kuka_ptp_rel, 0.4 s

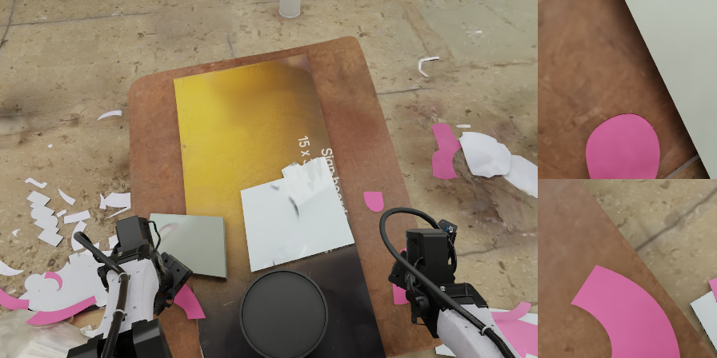R joints -2 74 37 -21 17 28, 306 -245 255, 52 -30 -80, -55 -83 -5, 24. L joints 15 98 58 -39 8 -34, 321 256 206, 22 -8 -97, 74 -64 22, 58. Camera 21 76 1038, 56 -4 -83, -8 -100 0

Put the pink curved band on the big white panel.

R: GRIP(23.9)
L: PTP_REL {A1 0.01, A2 1.95, A3 -1.40, A4 3.09, A5 0.07, A6 -0.12}
L: GRIP(58.5)
